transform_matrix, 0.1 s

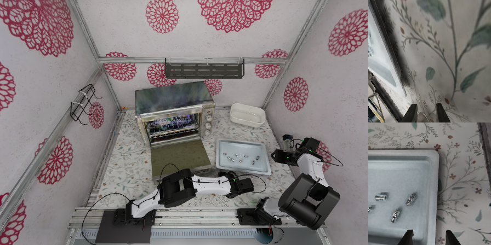R 274 -447 114, 55 6 -83, -9 -99 -13, 36. L 194 -144 27, 65 0 -76, -74 24 -63, 21. Camera -125 51 886, 64 1 -77, 0 -100 -1
right matrix: 0.832 -0.092 0.547 0.274 -0.149 -0.987 0.060 -0.447 0.535 -0.132 -0.835 0.114; gripper: 0.036
left matrix: -0.186 -0.741 0.646 0.194 -0.970 0.242 -0.002 -0.144 -0.154 -0.627 -0.764 0.027; gripper: 0.021

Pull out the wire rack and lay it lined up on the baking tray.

right matrix: 0.819 -0.133 0.559 0.274 -0.209 -0.975 0.075 -0.445 0.535 -0.178 -0.826 0.122; gripper: 0.038
left matrix: -0.158 -0.691 0.705 0.211 -0.982 0.182 -0.041 -0.151 -0.100 -0.700 -0.708 0.065; gripper: 0.022
